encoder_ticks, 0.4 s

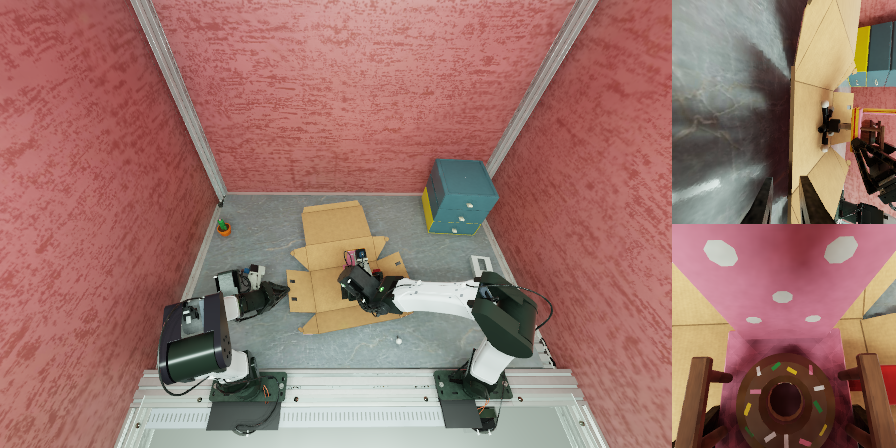R joints 59 101 59 -16 31 41, 287 -4 77, 68 11 -73, 16 -99 0, 80. L joints 16 82 19 3 57 -23, 260 234 48, 48 -73 -48, 11 -49 86, 21. Camera -130 85 869, 64 -2 -77, -1 -100 2
2717,3194,2716,1864,2403,2515,80,2236,2985,2267,2078,2695,1784,21

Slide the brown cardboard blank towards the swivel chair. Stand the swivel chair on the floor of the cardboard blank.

2720,3197,2710,1872,2413,2522,70,2286,2949,2292,1938,2738,1876,22
